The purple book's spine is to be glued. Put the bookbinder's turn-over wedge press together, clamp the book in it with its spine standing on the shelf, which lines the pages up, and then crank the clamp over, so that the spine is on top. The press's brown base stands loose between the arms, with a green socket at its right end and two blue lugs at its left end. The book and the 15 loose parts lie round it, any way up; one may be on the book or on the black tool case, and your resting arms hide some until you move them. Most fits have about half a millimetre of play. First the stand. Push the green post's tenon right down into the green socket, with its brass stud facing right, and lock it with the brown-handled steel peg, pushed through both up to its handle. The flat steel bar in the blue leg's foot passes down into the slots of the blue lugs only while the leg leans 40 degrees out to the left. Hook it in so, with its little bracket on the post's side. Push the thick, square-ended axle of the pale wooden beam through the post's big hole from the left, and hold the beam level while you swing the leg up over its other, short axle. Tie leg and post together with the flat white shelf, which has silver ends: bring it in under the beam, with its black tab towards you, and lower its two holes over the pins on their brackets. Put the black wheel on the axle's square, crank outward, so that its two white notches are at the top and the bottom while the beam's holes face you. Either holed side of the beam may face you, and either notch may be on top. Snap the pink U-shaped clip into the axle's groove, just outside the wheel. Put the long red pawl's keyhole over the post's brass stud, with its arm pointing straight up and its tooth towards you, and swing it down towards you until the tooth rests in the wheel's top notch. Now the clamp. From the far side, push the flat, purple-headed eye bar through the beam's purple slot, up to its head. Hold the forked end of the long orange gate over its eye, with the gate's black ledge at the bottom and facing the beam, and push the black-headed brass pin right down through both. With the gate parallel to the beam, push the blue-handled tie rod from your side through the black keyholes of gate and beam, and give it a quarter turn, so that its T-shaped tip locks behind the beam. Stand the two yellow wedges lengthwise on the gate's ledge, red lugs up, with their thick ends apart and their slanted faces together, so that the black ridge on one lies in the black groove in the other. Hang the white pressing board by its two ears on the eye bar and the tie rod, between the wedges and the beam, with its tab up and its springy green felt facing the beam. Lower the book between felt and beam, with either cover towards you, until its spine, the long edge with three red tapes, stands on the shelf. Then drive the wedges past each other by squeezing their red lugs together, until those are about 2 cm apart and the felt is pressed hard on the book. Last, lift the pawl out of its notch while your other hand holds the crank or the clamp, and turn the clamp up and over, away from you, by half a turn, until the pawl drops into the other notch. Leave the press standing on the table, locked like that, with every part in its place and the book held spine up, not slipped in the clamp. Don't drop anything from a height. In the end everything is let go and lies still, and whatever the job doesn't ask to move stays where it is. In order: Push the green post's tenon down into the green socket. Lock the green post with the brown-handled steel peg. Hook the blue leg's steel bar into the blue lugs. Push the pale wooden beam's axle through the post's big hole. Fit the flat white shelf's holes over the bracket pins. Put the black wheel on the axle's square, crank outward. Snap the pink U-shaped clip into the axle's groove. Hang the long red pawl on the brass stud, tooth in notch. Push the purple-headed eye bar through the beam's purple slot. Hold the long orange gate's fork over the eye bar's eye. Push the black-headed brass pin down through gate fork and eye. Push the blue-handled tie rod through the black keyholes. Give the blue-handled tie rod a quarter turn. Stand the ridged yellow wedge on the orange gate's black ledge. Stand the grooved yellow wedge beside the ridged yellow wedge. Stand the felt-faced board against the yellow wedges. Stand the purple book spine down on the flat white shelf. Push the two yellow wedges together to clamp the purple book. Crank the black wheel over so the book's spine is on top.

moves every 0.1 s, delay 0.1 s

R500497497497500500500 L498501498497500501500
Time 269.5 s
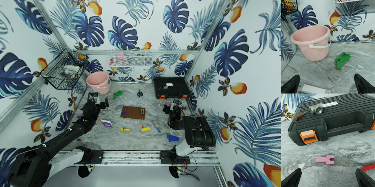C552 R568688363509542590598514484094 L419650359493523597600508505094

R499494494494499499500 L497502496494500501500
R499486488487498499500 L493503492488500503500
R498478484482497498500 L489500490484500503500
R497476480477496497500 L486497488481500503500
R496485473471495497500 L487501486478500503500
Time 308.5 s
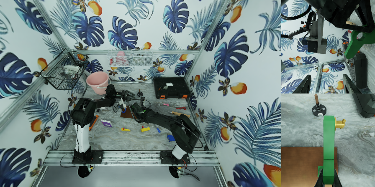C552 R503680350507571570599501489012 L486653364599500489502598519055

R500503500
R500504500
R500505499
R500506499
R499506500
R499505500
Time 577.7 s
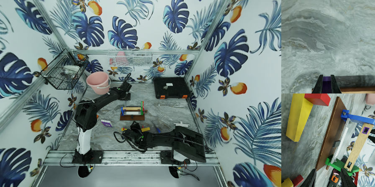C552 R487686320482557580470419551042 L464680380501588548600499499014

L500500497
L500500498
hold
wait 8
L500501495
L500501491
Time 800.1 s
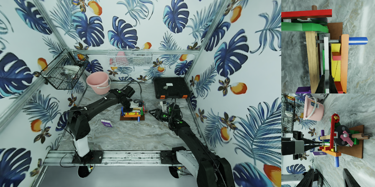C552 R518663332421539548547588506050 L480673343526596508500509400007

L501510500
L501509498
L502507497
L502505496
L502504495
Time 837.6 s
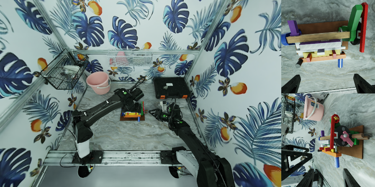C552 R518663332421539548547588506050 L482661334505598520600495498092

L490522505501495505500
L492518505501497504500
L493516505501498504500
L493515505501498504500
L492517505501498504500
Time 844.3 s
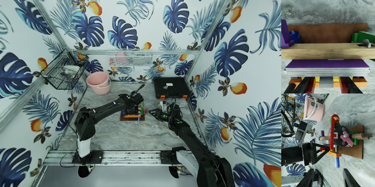C552 R518663332421539548547588506050 L480678338500598519600500502057

L500499500500500500490
L500499500500500500490
L500499500500500500493
hold
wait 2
L501500500500500499487
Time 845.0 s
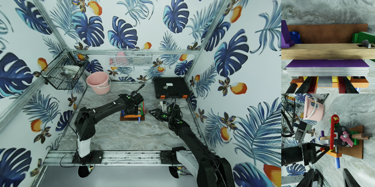C552 R518663332421539548547588506050 L480678338499598520600500502049

L501500500500500499487
L501500499500500499492
hold
hold
hold
L500500499500501500485
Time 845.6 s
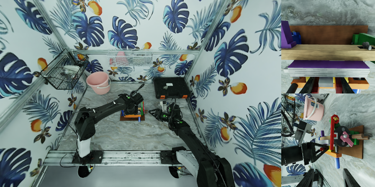C552 R518663332421539548547588506050 L480678339499598520600500503041

hold
L500501499500501500489
L500501499500501500493
L500501499500501500493
L499501499500501500493
L500500499500501500483
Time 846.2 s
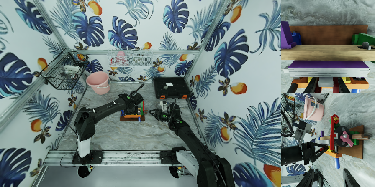C552 R518663332421539548547588506050 L480678339499598520600500503033

hold
hold
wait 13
R501499500502499498500 L499501500
R503499499505498496500
R505497498510496493500 L499500500500500500514
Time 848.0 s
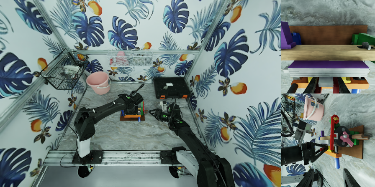C552 R518664332421539548548588507050 L480678339500598521600500502033

R508495497514494491500
R509493497518493490500 L499500500500499500511
R509492496519491489500 L498500502
R507492495520490489500 L498499502500497500509
R507492494520489489500 L498498502500497500509
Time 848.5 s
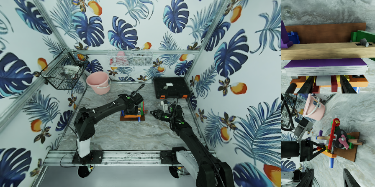C552 R522663332423539550557578525050 L480678338501598519600499499049

R507491494520489489500 L499495501501497500505
R507490494520489489500 L500491501
R507490495521489489500 L500487500
R507489495521489488500 L501483500
R507489494522488488500 L503478501502498499500
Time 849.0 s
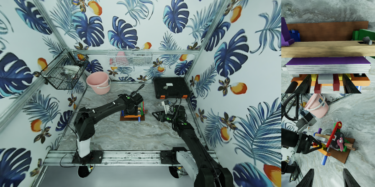C552 R526661331423539551563562547050 L479678337499598518600501500053

R507488493523488487500 L504475502503499498500
R507493495524488487500 L503474502503499498500
R506498497524487487500 L502474500502498498500
R505507501524487487500 L506470501505498498500
R504516503523487486500 L511468501509498498500
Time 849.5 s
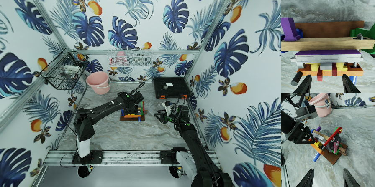C552 R529660331424537553564535568050 L480671336500598518600500501053

R503522505523488486500 L519473503514498499492
R503524507524488486500 L523478507518498500492
R503522509526488486500 L525483512521497500491
R504521510527488486500 L525485516522496499495
R504520510527488486500 L526487520523495498492
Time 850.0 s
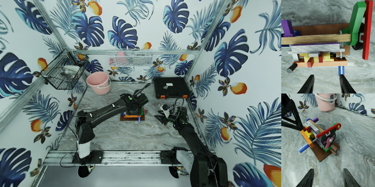C552 R531670334424538552558505581050 L488666334500595532600501498042

R504519510527488487500 L528488521523495498495
R503519510527488486500 L529490522523495498493
R503519509527488486500 L530492521523495499495
R503519509527488486500 L529495521522495499493
R504519509527489486500 L529494520522496499495
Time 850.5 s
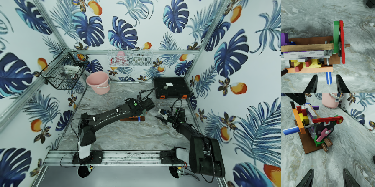C552 R533680339424537553546472585050 L497663336500585552600501498031

R504520508527489486500 L524496522519496498495
R504520508527489486500 L521498524517496498500
R500517508527488486500 L514504527513495498500
R497514507526488486500 L510509529510496498500
R488505505526488486500 L508508524507496499500
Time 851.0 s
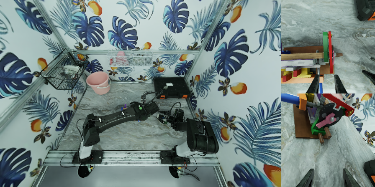C552 R535689343424535555528442576050 L503664340500578563600500499026

R482499504526489486500 L505505519506497499500
R472493503525490486490 L502505515505497501500
R471492502521492487490 L503503513505498500500
R478493502516496490494 L502504512504498501500
R484495504512498492500 L502504512504498501500
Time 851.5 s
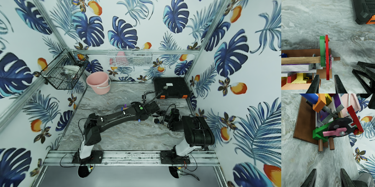C552 R525686344421531553507419558041 L504664342501576565600499499026

R487496505509500493500 L501504510503498501500
R486498504508500494500 L501502507502498501500
R489498505506500496500 L501497504
R493499506504501497500 L502494502
R494502507 L501496500
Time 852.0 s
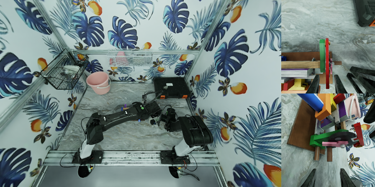C552 R520685345422531555501414550041 L504666345499574567600500501026

R493504507 L500498500
R492504508 L499500499
R493504508
R494503507 L499501499
R497502505 L499501499
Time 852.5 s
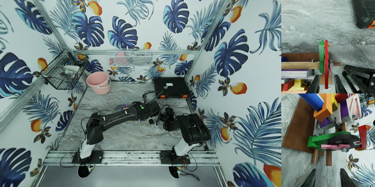C552 R517686347423532555499413549041 L504665345499574567600500501026

R498502503
R499501502
R498502502
R498502501
R499502501
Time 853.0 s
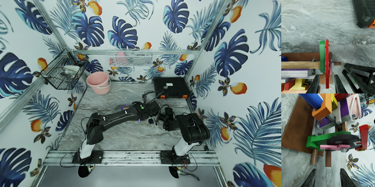C552 R517686347423532555499413549041 L504666345499574567600501501026

hold
hold
hold
hold
hold
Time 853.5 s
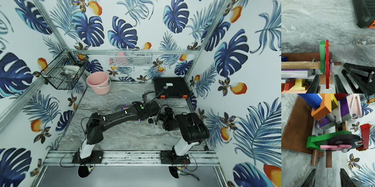C552 R517686348423532556500413550041 L504666345499574567600501501026

R496501502 L501504502
R493502505 L501507505
R490503506501499501500 L501509507
R491503507 L501512509
R492502507 L502513508
R493500507 L503514507
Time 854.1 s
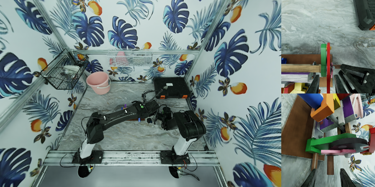C552 R514689349422532554500414551041 L503666348498574567600499503026

R495498506 L503514503
R495500505 L503515503499503501500
R495502504 L502515503499503501500
R495502503 L501515503499503501500
R497501503 L500514502
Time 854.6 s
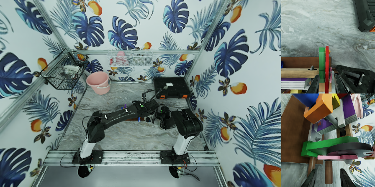C552 R511689351422531555500413550041 L504668350499574568600499503026

R497500503 L501513501
R498500502500501500494 L501512499
R499501501500501500494 L501511499
L500512498498502502500
L500511498498502502500
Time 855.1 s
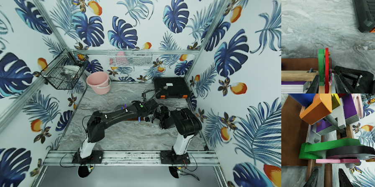C552 R511689352423531555501413549035 L504669351500573568600498502026

L500511498498501502500
L500510498
R500500499500500499489 L500508499499501501490
R500501499500500499489 L500504499500501501490
R500501499500500500494 L500500499500500500495
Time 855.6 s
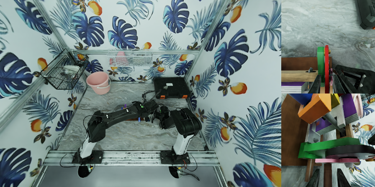C552 R511689353423531556501413549025 L504672350499575566600501501017

L501496500
L501496500
L501496500
R500501498499499500487 L501496500501500499492
R500501498499499500487 L501496500501500499492
R500501498499499500493 L501496500
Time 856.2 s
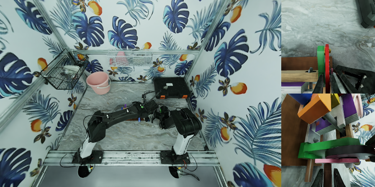C552 R511689352423531556501413550013 L504672350499575566600500501009

L500497500
L500497500
L500497500
R500500499500500500487 L500497500500500500491
R500500499500499500487 L500497500500500500491
R500500499500500500488 L500497500500500500493
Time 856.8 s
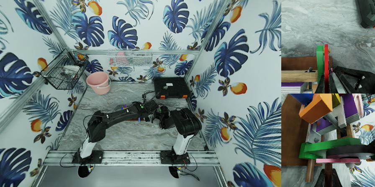C552 R511689352423531556501413550012 L504672350499575566600500501008

R500500499500500500488 L500497500500500500493
R499500499500499500488 L500497500500500500493
L500497500
L500497500
L500497501
L500497501
L501498501
L501498501
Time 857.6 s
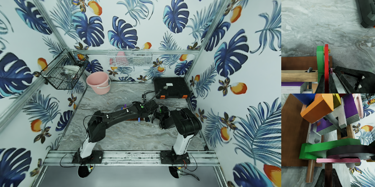C552 R510689352422531555500413549012 L504672350499575566600500501008

L501498501
L501498501
L501498501
L501498501
L501498501
L501498501
L501498501
R501500500 L501498501
R501500498 L501498501
R500500498 L501498501
R500500496500501499490 L501498501500500499493
R500500497 L501497501497500499493
R501500497 L500496501495500500493
R500500498 L500496501493500500493
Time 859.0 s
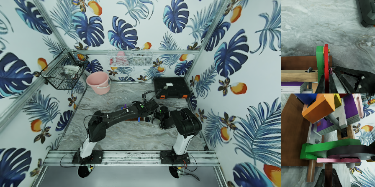C552 R510689352422531555500413550012 L504672350499577564600501501008

L499495500492500500493
L499494499491500499493
L499493498491500499493
L499492497490500499493
L499491497490500499493
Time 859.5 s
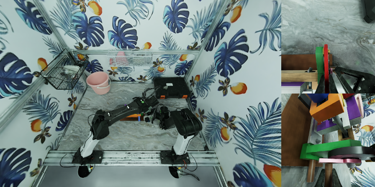C552 R510689351423531555500413550012 L504672351498584554600501501008

L499490496489501499493
L499489496489501498493
L499488496489501498493
L499487495488501498493
L499487494491501497493
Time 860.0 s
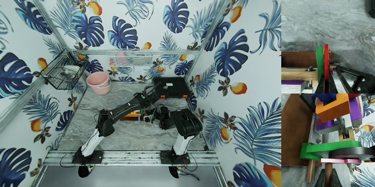C552 R510688351423531556500413549012 L504672352496590544600503502008

L499488493494501497493
L499488492497501497493
L499488493498501497493
L499487494498501497493
L499488494498501497493
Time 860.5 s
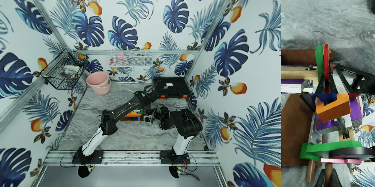C552 R510689351423531556500413549012 L504672352496591540600503501008

L499488494498501497493
L499488495498501497493
L499488495499501497493
L499488496
L499488497
L499488498
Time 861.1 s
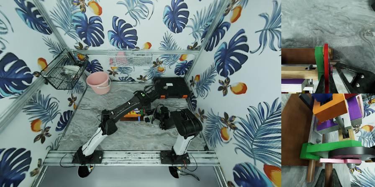C552 R510689351423532556500413549012 L504672351498593537600502501008

L498489500
L499489500
L499489500
L499489500
L499490500
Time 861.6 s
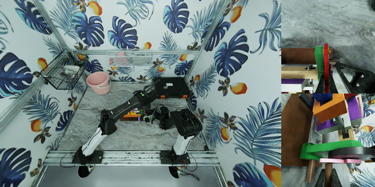C552 R510688351423531555500413548012 L503672351498593537600501501008

L500491501
R502503501 L500493501
R502504500 L500494501
R502504500 L501494501
R501503500 L501494501
R501503500 L500495501
R501503499 L500495501
R501503499 L500495501
R501503500 L500496501
R501503500 L501496501
R501504500 L501497501
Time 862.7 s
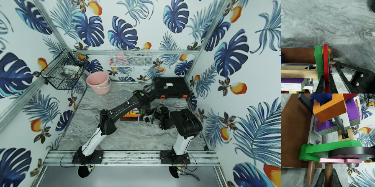C552 R509687351422529555500412547012 L503670351498593538600501501008

R502504499 L501497501
R502504499 L501497501
R502504499 L501497501
R502505500 L501498501
R502505500 L501498501
R502505499 L501498501
R502505499 L501498501
R502506499 L501499501
R502506499 L501499501
R502506499
R503506499
R503506499
R502506499 L501500501500500500508
R502506499498502499490
R502506499498502499490
R503506499 L501500503
R503506499 L501500506501498498500
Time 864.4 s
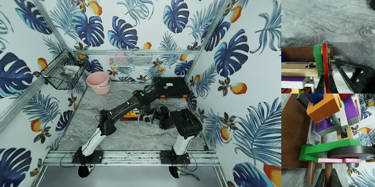C552 R510689351423532556500413550012 L503662351502590543600498498007

R500498499 L499527502495497503500
R499499498 L501560498488498509500
R500498499 L500500500500500500500
R500498499 L500500500
L500502500
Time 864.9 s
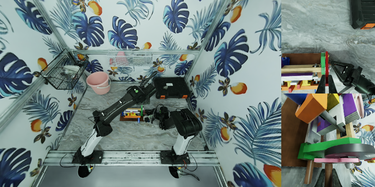C552 R510689351423532555500413550012 L503652352508587549600492499006

L500504500
L500504500
L501504500
L501502501
L501501500
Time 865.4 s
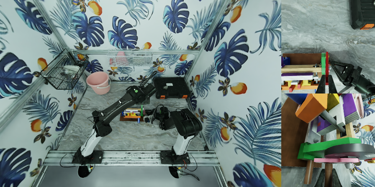C552 R510689351423531555500413550012 L502651352508587549600491499006

hold
R499498501 L500508500
R499498501 L499524499496500506500
R499498501 L501535500494500508500
R499498501 L501537501494500508500
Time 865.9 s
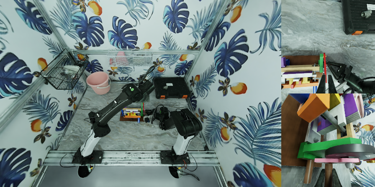C552 R510689351423532556500413550012 L502643352513584553599486499005

R499498501 L502531501495500506500
R499498501 L502529501496500506500
R499498501 L503521502497500503500
R499498501 L503509502
R499498501 L503499502
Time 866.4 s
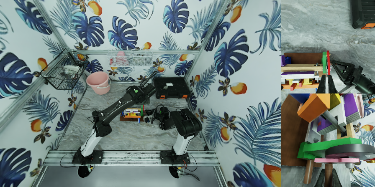C552 R510689351423532556500413549012 L502652352507587549600493499005

L502495501
L501495501
L501496500
L501496500
L500496500
L500497500
L500497500
L500497499
L500497499
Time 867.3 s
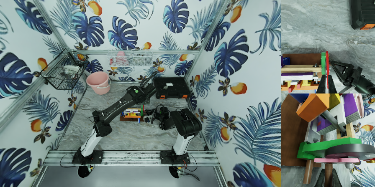C552 R510689351423532556500413549012 L503652352508587550600492499005

L501500495500501501514
L501503490500501502505
L501506488
L500508485500500503500
L499503486501500502508
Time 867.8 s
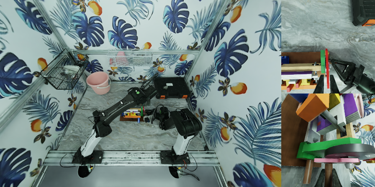C552 R510689351423532556500413549012 L504657349506588547600495497011

L499498488503499501508
L497498489503499501509
L497498490503498502505
L496500490503498502506
L496501491503498503500
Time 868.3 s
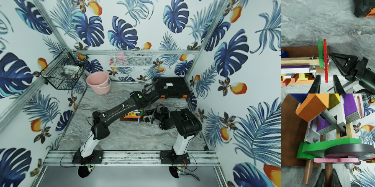C552 R510689351423531556500413549012 L505659344505588546600496496024

L494503493503498503500
L495502496503498502500
L494501499503498501500
L494500501504498500500
L495500502504499500500
